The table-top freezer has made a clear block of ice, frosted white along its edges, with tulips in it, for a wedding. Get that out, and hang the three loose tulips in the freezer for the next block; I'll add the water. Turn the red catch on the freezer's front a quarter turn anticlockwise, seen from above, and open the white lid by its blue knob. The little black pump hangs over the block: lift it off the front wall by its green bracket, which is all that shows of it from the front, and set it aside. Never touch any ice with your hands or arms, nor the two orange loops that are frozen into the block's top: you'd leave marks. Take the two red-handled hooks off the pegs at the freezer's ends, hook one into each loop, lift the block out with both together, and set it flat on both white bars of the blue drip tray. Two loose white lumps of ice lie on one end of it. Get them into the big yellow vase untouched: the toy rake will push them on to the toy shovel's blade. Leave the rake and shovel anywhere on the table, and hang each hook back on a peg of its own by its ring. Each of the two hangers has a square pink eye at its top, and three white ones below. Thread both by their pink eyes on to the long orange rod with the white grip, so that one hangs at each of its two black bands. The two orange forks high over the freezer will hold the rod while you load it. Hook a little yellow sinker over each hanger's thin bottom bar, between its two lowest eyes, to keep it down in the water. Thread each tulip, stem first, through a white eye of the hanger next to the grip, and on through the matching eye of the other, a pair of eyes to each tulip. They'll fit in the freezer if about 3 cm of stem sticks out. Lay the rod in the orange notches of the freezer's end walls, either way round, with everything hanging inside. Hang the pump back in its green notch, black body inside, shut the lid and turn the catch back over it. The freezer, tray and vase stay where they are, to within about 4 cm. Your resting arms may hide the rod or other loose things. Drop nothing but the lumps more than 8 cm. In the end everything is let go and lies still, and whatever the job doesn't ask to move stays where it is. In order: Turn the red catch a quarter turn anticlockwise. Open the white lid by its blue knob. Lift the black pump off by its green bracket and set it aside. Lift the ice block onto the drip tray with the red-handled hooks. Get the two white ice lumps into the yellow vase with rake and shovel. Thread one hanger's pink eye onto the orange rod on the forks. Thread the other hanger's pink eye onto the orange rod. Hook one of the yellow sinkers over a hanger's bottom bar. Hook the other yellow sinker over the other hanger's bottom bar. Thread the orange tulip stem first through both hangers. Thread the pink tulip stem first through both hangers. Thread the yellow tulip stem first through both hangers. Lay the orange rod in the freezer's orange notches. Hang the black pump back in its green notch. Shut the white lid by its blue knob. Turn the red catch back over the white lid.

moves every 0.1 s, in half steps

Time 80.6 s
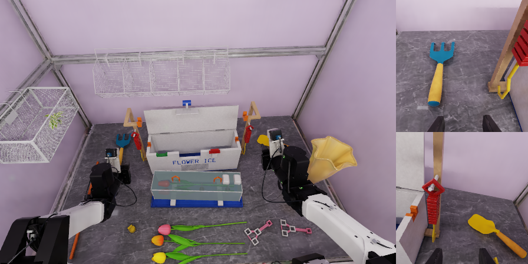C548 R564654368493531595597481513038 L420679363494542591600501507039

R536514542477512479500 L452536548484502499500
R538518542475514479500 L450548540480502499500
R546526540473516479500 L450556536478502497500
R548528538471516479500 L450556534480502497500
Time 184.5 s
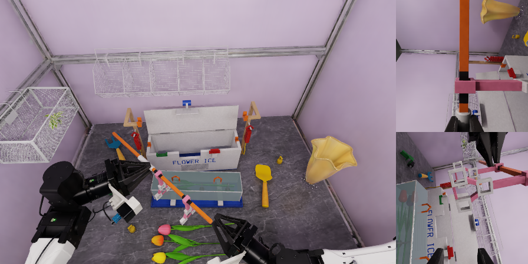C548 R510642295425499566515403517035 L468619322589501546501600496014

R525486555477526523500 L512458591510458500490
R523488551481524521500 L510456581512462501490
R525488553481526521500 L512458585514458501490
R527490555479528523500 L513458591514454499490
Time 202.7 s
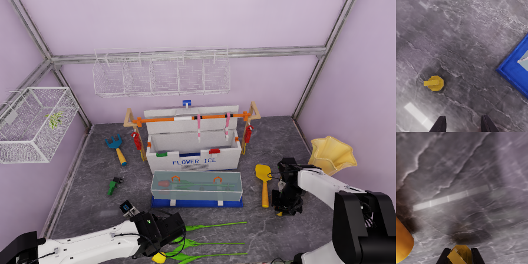C548 R577703321497599489597500474022 L450690305463579548572492569036

L452522464489486511500
L451522474489490513500
L453522480491492514500
L457522484491494514500
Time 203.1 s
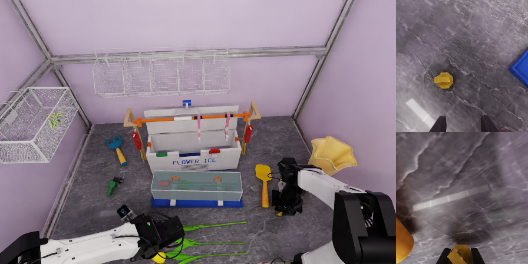C548 R577703321497599489597500474022 L448692303462580546570493571036

L459522488493494512500
L460522490493496512500
L463518488493498514500
L467514486491498514500
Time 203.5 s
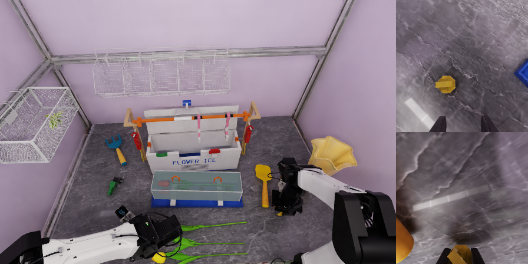C548 R577703321497599489597500474022 L446694303461580545568492573036

L469510486491500514500
L467508484491500514500
L467508484491500514500
L465508482491498516500
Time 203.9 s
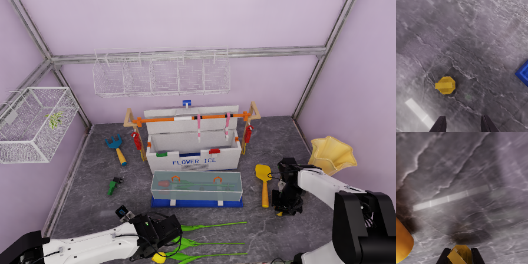C548 R577703321497599489597500474022 L446695303461580545568493573036

L469506484493498514500
L477502489494500510500
L484500491496500508500
L490498496
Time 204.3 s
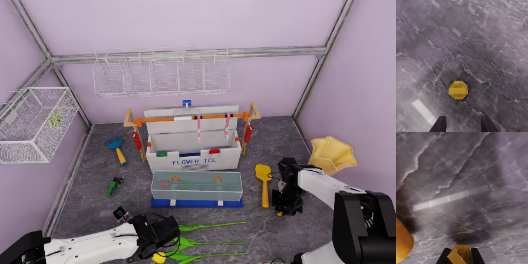C548 R577703321497599489597500474022 L443696302457580542568498573036

L496498498
hold
hold
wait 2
R500500500502500500515 L500502504500498498500
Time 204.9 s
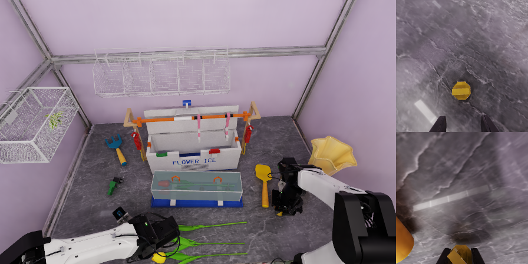C548 R577703321497599489597500474022 L442696301456580542568499573036

R500500502502500500515 L498504504498498496500
R500500500500500500513 L492510510493494490500
L487516513489492483500
R500494500 L489522515487492477500
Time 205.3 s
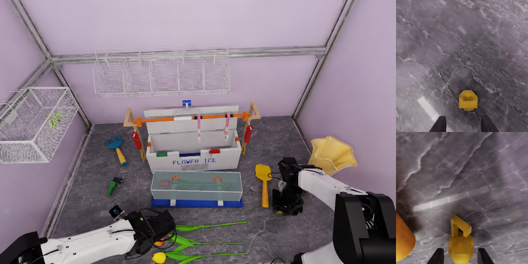C548 R577703321497599490597500474035 L438697302455582536564501577036

R500484500 L495524518487496473500
R500466500 L505524516489500477500
R500454500500500500500 L511522517495504482500
R500450496 L517520515499506486500
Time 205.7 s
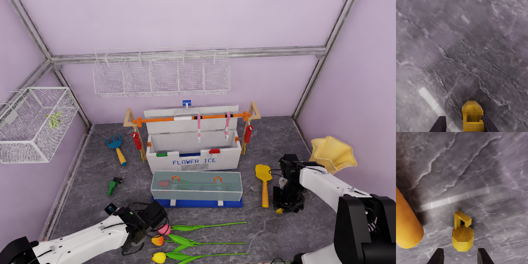C548 R577698323497600492597501474035 L435700303460587530562502579036

R500460492 L515516513501504488500
R501470486500500498500 L511516515503502488500
R501476484502500496500 L509518514502500490500
R499476484506500494500 L507520514502500492500
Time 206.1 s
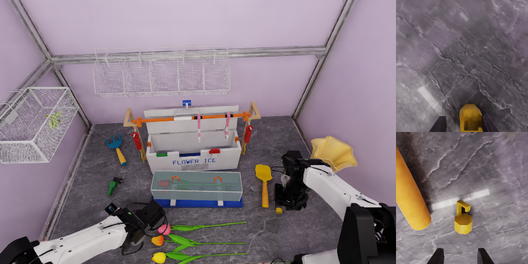C548 R577693323497600496597502474035 L435702304462588529563501578036

R501484486504500494500 L509516514502502492500
R499498482514500491500 L509514514504502492500
R497510478523500489500 L509512514504500492500
R497514478527502489500 L511510513504500492500
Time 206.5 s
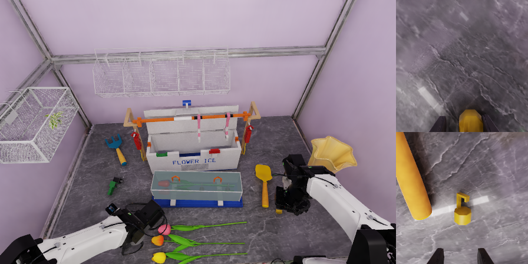C548 R576691320500600505597501476035 L435703304462588529563502578036

R500512494528504491500 L511508513504500492500
R502510506518504493500 L511506511504500492500
R502512508510504495500 L511504511502500492500
R502510508504502494500 L511504511502498492500
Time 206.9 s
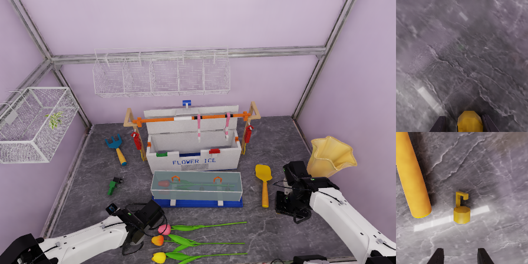C548 R577691319502599514597502475035 L435704305462588530563501577036

R502510504 L511504511504498492500
R500510500 L510502508504500494500
R500510498 L508500506
R500510498 L504500504
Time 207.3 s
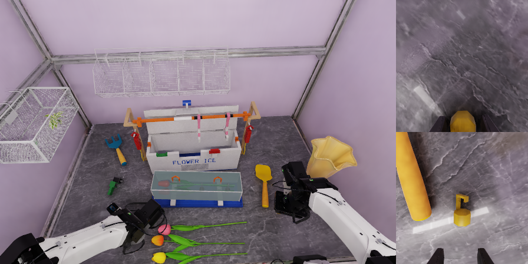C548 R576692319503599515597501475035 L436704306465588531563498578036

R502506498
hold
hold
hold
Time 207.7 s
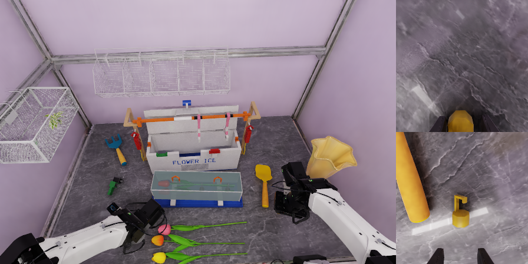C548 R577692319504599515597500474035 L436704306465588531563498577036

hold
hold
hold
hold
R500508502 L498500498500500500464
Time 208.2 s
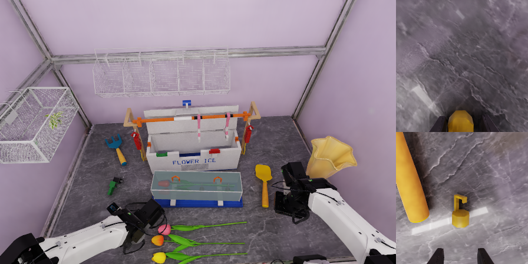C548 R577693319504599515597500474035 L436704306465588531563498577029

R500514504 L498500498500500500464
R502530508 L500500500500500500480
R503538514500502502500 L500500500500500500480
R505536516 L500500500500498500480
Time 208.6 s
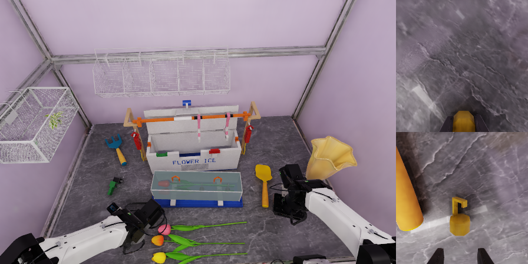C548 R577697319504599512597499474035 L436704306465588531563498577022

R505530518 L500498500
R503524518508502502500 L504482504492502496490
R501522518506500502500 L507464510486504493490
R501518514 L513452523477510485490
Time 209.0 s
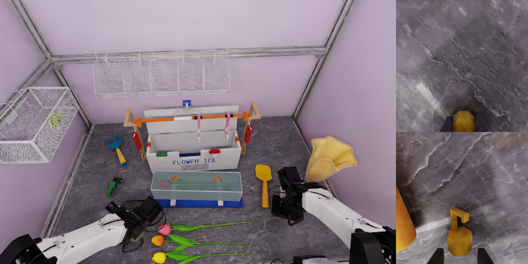C548 R577702320504599512597499474035 L436702307466590527563500578022

R501514514 L522446535471516477490
R501506510 L520450533465520472490
R502502508 L517458523459526472490
R502500506 L512468507455528472490
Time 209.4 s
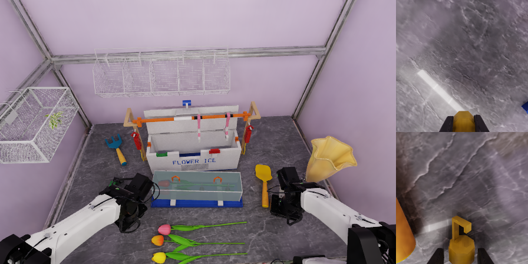C548 R577704321504599514597499474035 L436695314479597516566502575022

R502500504 L508470498453526470490
L506474492456524468490
L506478490456524464490
L505490486458522462490
